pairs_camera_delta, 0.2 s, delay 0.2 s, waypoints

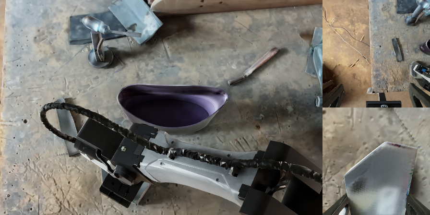R -69 144 850, -14 32 94, 48 -81 35, 77. L -335 0 622, -1 -5 100, 100 -8 1, 93. Camera 859, -2 -40 -92

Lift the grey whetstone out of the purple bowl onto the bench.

R: position x=+3 y=+4 z=+3 rotation rx=-0.3 ry=+0.5 rz=-0.2 grip=-41
